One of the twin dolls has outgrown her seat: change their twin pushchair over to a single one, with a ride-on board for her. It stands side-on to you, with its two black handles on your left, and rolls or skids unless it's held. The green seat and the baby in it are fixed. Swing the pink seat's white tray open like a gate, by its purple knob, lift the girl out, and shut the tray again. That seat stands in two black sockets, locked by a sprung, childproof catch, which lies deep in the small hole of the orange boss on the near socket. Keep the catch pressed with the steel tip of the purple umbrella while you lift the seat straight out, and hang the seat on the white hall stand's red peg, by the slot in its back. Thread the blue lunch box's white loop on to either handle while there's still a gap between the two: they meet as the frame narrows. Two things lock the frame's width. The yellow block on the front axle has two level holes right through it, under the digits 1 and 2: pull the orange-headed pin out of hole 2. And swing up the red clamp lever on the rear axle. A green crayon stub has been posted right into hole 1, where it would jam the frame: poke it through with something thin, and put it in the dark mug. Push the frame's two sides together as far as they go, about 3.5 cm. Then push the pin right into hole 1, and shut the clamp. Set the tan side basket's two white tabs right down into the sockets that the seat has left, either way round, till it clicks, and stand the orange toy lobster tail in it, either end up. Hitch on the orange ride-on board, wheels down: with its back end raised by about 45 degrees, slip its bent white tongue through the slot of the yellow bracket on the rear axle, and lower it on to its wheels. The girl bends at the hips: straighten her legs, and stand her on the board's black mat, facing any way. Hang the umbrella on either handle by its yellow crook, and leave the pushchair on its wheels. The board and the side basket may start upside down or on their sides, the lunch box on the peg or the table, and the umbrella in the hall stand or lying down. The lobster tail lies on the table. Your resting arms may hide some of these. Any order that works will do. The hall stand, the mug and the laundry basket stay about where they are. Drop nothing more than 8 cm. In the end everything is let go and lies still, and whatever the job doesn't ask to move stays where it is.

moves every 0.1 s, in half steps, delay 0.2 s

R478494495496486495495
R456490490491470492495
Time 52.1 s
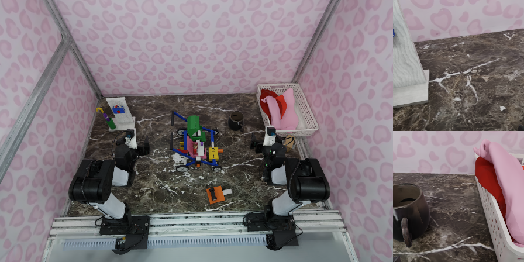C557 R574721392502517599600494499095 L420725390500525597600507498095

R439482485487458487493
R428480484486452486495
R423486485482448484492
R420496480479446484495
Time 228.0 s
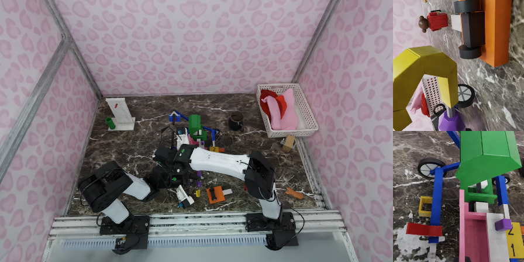C557 R486710367516561578597474500004 L502733335591535523464593501015

R501482502 L501498507
R501484502 L500498510
R501486502 L501498507
R501488502 L502498509
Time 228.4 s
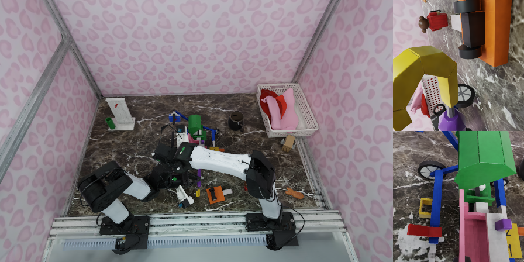C557 R486708368516561578597474500004 L502733335591535523464593500015

R501490502 L501498507
R501492502 L501498507
R501492502 L500498510
R501494502 L502498509
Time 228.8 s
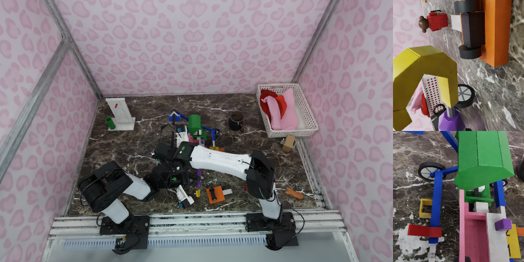C557 R486707368516561578597474500004 L502733335591535522464593500015

R501494502 L501498507
R501494502 L501498507
R501494502 L499498508
R501494502 L500498510
R501494502 L499498508
R501494502 L501498507
R501496502 L501498507
R501496502 L501498507
R501496502 L499498508
R501496502 L499498508
R501496502 L501498507
R500496500 L501498507
R501496502 L501498507
R501496502 L501498507
R500496500 L501498507
L499498508
R500496500 L501498507
L501498507
L499498508
L499498508
L501498507
R498484501 L501500504
R498470501 L500500500500500500490
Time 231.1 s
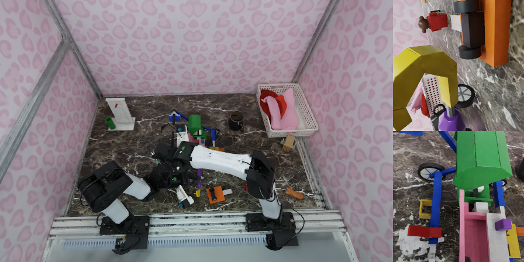C557 R486707368516561578597474500004 L502733335591535522464593501015

R498464501
R499466498
R509482495499498493497 L500500487
R517494492497498487497 L500500474
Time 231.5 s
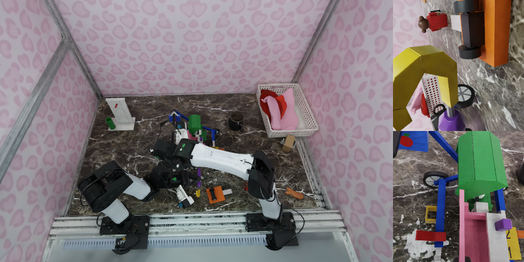C557 R485701368514560579598479499004 L502733335591535522464593501015

R519502492496496485497 L500500464
R518500493497498487497 L499500460
R517502492497498487497 L498500466
R515502493497498487497 L498500468
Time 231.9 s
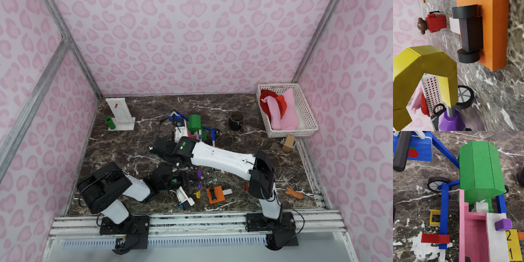C557 R484699368513560579598481499004 L502733334590535524463593501015

R515504493497498487497 L498498468
R515506493497498487497 L498496468
R515510493497498487497 L510468484508504488490
R515510493497498487497 L518450491513504482490
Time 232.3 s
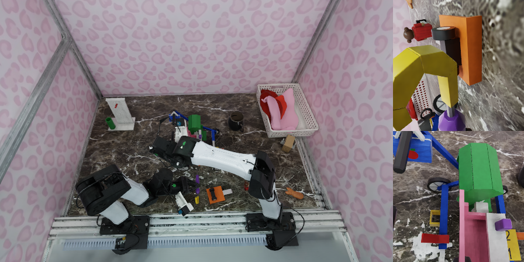C557 R484698368513560579598481499004 L499740328587544523456590493015

R516510495497498487497 L521446488516506479490
R516508495497498487497 L520446487516506479490
R516510495497496487497 L520446489516506479490
R515510493497496487497 L522440498518506478490
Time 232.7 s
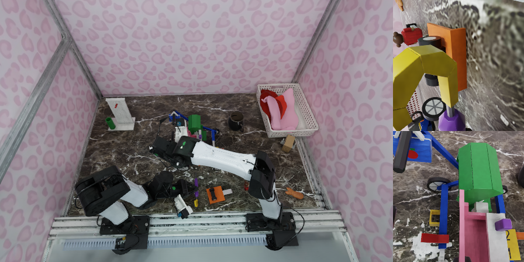C557 R484698368513560579598481499004 L499741326586546522455589492015

R516510495497498487497 L524438501517506476490
R515510493497498487497 L524440501518506478490
R516510495497498487497 L523442500518508478490
R516508495497496487497 L523442500518508478490
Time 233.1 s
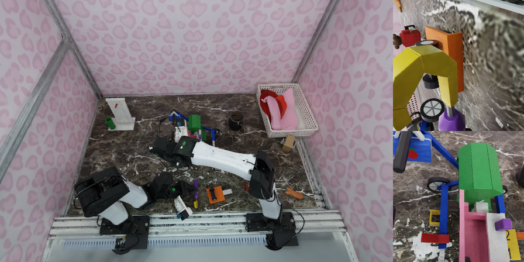C557 R484698368513560579598481499004 L499741326586546523454589491015

R515510493497496487497 L523442500518508478490
R515510493497498487497 L523440500518508478490
R516510495497498487497 L523442500518508478490
R516510495497496487497 L523442500518508478490
R516510495497496487497 L523442500518508478490
R516510495497498487497 L523442500518508478490
R515510493497498487497 L523442500518508478490
R516510495497498487497 L523442500518508478490
R516510495497496487497 L523442500518508478490
R516510495497496487497 L523446500516508479490
R515510493497496487497 L518454501513506482490
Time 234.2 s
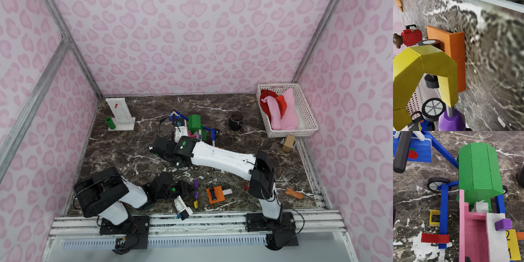C557 R484698368513560579598481499004 L499740326586545523455589492015

R516510495497498487497 L514466499510506487490
R516510495497498487497 L512472498508506488490
R515510493497496487497 L512474498508506488490
R516510495497496487497 L510476500507504489490
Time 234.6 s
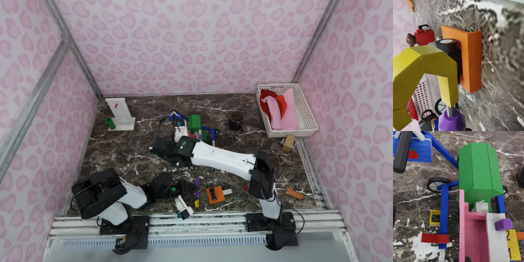C557 R484698368513560579598481499004 L500737326588541524459591496015

R516510495497498487497 L510478500508504491490
R515510493497498487497 L509480498507504492490
R516510495497498487497 L507480499507504492490
R516510495497496487497 L507480499507504492490
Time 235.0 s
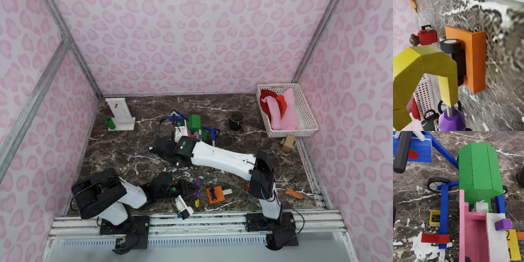C557 R484698368513560579598481499004 L501736326589540524460592496015

R516510495497496487497 L507480499507504492490
R515510493497496487497 L507480499507504492490
R516510495497498487497 L507482499507504492490
R516510495497498487497 L507482499505504493490
R516510495497496487497 L506486501505502493490
R516510495497496487497 L506488501503502495490
R516510495497498487497 L504490502
R516510495497498487497 L503494500
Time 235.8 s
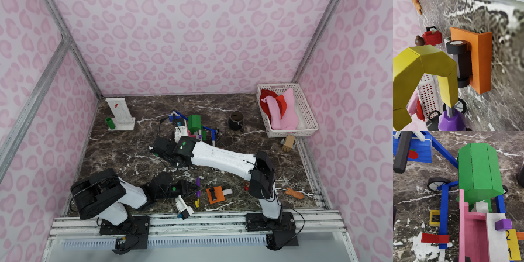C557 R484698368513560579598481499004 L501734325590537523462592499015

R516510495497498487497 L503494500
R526508481498482481497 L481478515496498495490
R536508471498468476497 L460464530491494492490
R534508472497470477497 L463468527491494495490
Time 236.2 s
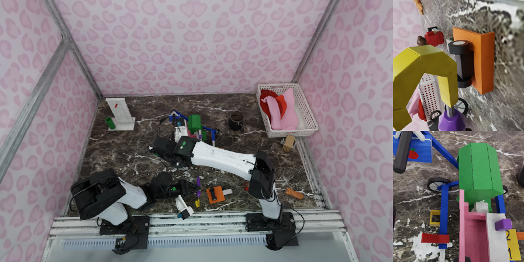C557 R484698368513560579598481499004 L501734325590537523462593499015

R527500473499464480497 L458478521485496497490
R521508472498460478497 L450492517474498500490
R523522471497462477497 L455492518477498500490
R517518471495462478497 L456484522475498497490
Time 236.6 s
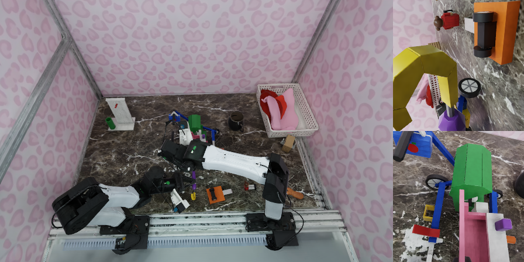C557 R489696365506558581596475510004 L495726331591532527468595496015

R512518470496460480497 L456480525469498494490
R513522469495460478497 L452472533471496493490
R516522466494458477497 L451466535468494489490
R515520467495456478497 L451468532464496488490
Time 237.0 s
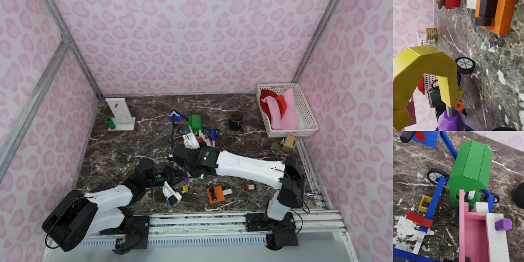C557 R493695361497556583592469524004 L486723338590532530471595485015

R515524467494458479497 L453474530463496486490
R514524466495456478497 L453472530462496485490
R510524464495454478497 L451470532461496483490
R508528465495456478497 L454472532462494485490
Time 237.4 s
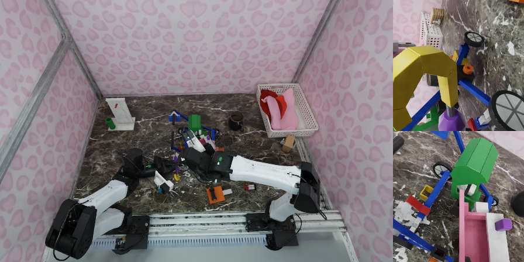C557 R496694356486556581584463540004 L475717348589530534480593470015

R508526465495454478497 L452470533462494485490
R507526464495452478497 L452472533461494483490
R508528465495456478497 L454474532461494483490
R508528462495452478497 L454474535459492481490
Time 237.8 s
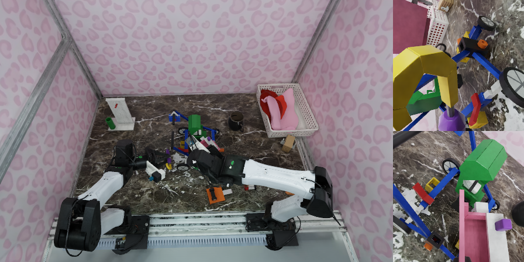C557 R499694353477557579574458552004 L467712355588530536487590457015

R507530461496446475497 L455472536457490478490
R509532457496442475497 L466478538453486476490
R506530454497438474497 L479484535450484473490
R506532457497438474497 L494492531446482471490
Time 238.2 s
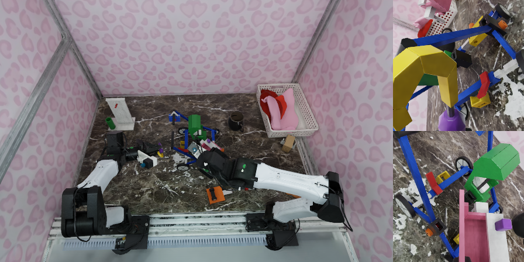C557 R501694347465559573557452567004 L457707366587529539499581441015

R503532456497436474497 L500492536446480471490
R502536455496436473497 L505490542450476473490
R501538453496434470497 L508490545453476474490
R501540450496434470497 L512494547454474475490
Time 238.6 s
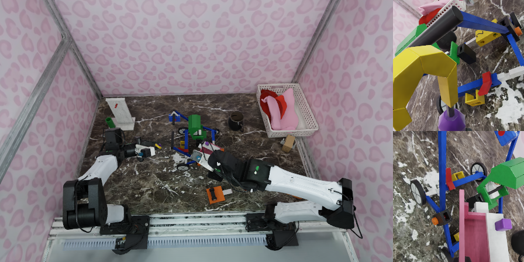C557 R503693342454560565539448576004 L456708369587529540513565425015

R503542449496434470497 L515500547453472476490
R501540448495434471497 L516504546454470478490
R501538448496434473497 L516508546452470479490
R500534446494434474497 L512512544455470480490
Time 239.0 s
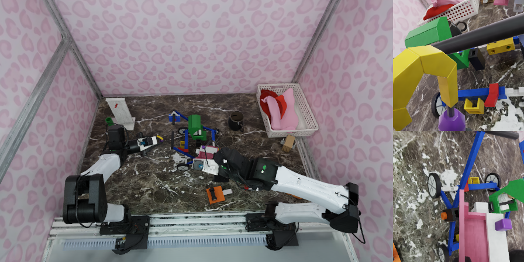C557 R504694337446565553513444582004 L458708375586528543528546415015

R499528447494432477497 L511514542457472481490
R497520446495432478497 L507510538463474483490
R496516447495432481497 L506506533470478485490
R495518445494432479497 L503502529478482489490
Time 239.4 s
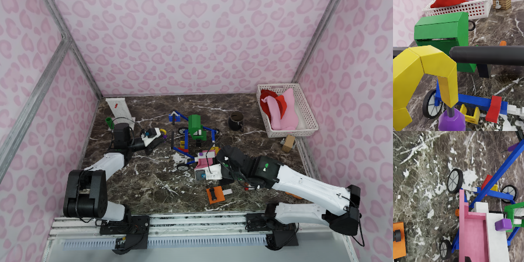C557 R505697332442572538483444581004 L461710380583530547542521412015

R497522446492432478497 L500500526485486494490
R499524444492432478497 L499500521492490496490
R502522445492436481497 L499498518496494498490
R501520450490448485497 L499496518
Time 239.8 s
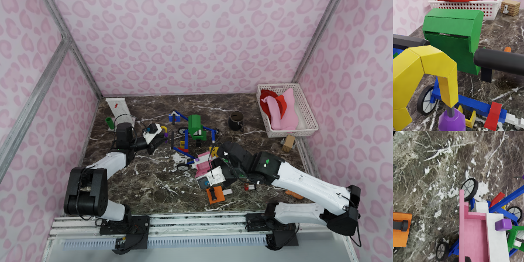C557 R505697328441576525460445573004 L462711382582531549548511413015

R502520455490452485497 L499496518
R502520455489454486497 L499494518
R501518460490460488497 L500494516
R503518459488462489497 L500492516
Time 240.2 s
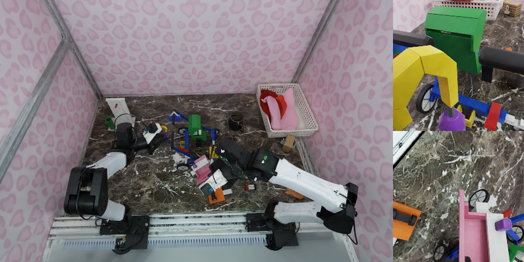C557 R506697323443581513440448561004 L462712382581532549549509413015

R504518461488464489497 L500492516
R503518462487468490497 L500494516
R502518465487472493497 L498492517
R502516468485476494497 L500492516
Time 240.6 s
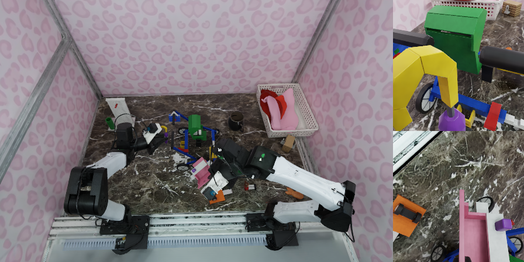C557 R506698321446584508432451554004 L461712382581532549549509413015

R500516472486480496497 L500492516
R499514473485484497497 L500494516
R500516474485486497497 L500492516
R500514474485488497497 L500494516
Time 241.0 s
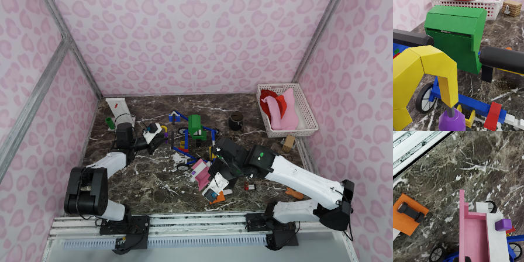C557 R507698320447584506428452550004 L461712382581532549549509413015

R500514474486488498497 L500494516
R498514476486488498497 L500492516
R498514476486488498497 L500494516
R498514476486488498497 L500494516
R498514476486488498497 L500494516
R498514476486488498497 L500494516
R500514477487490497497 L500492516
R502512483487492497497 L500492516
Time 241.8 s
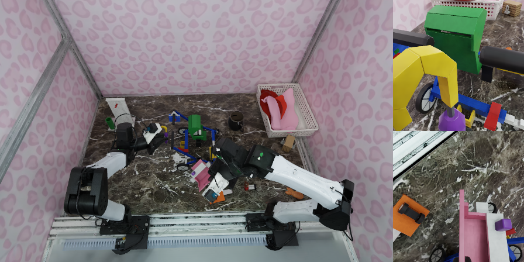C557 R506698320447585504428452550004 L461712382581532549549509413015

R503510487492496499497 L499494511
R502508490494496499497 L499496508
R502506490 L501498507
R504506492 L501498507
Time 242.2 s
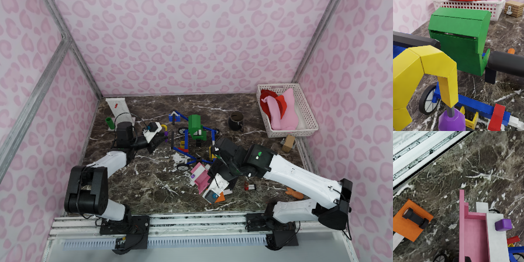C557 R506699318447585499426454549004 L461711383581532550549510414015

R504506492 L501498507
R502506493 L499496506
R502506493 L499496506
R502506493 L499496506
R502506493 L499496506
R502506493 L499496506
R502506493 L499496506
R503506495 L499496506
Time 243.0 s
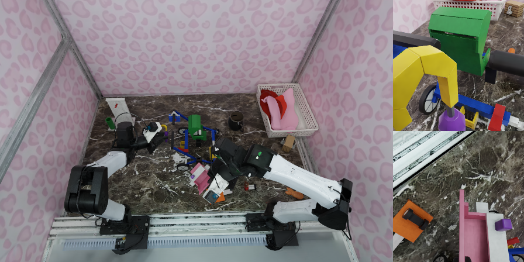C557 R506699318447585499426454549004 L462711383581532550549510414015

R505508496 L500498503
R503508497 L500500503
R503508497
R503508497
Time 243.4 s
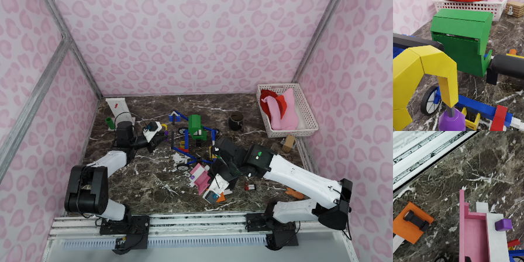C557 R506699317447585498426454549004 L461711384581532550550510414015

R503508497 L515500503
R503508497 L532498502
R504506499 L544498503
L545498505500500500490
L538498515
L535496521
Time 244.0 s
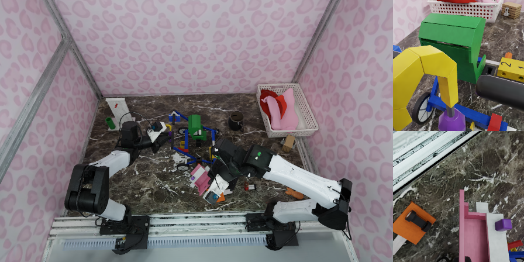C557 R507700317447585497425455549004 L467711383582532548548510413015

L520496535
L507496541
L498496535
L497498528
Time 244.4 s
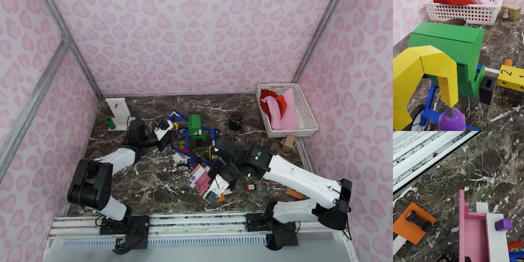C557 R507700317447585497425455549004 L473711386582532548547509412015

L494498525
L494500525
L494500521
L494502518
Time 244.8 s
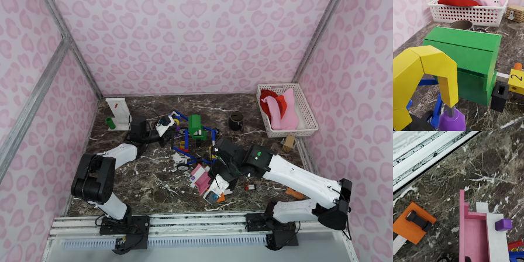C557 R507700317447585497425455549004 L474710391582532548548510413015

L492502519
L491502518
L491502515
L492504509
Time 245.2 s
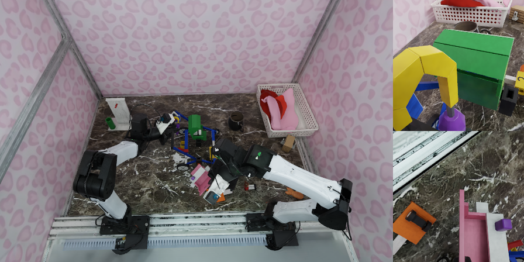C557 R507700317447585497425455549004 L474710394581532549548510413015

L494506505
L494506502
L494504499
L494504499
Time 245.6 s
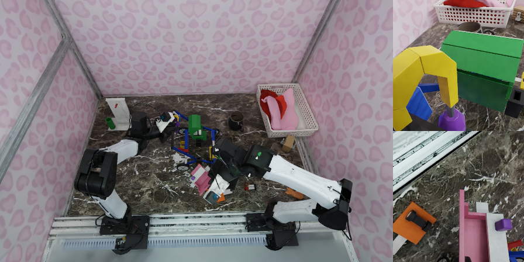C557 R507700317447585497425455549004 L474710396581531549549510413015

L494504499
L494504499
L494504499
L494504499
L494504499
L499504498
L500504497
hold
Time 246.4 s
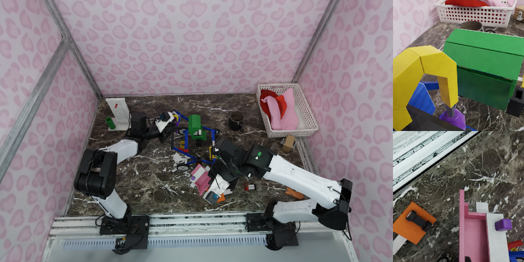C557 R507700317447585497425455549004 L473710396581532550549510414015

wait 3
L497508500
L493514501
L493512501501502502490
L493512501
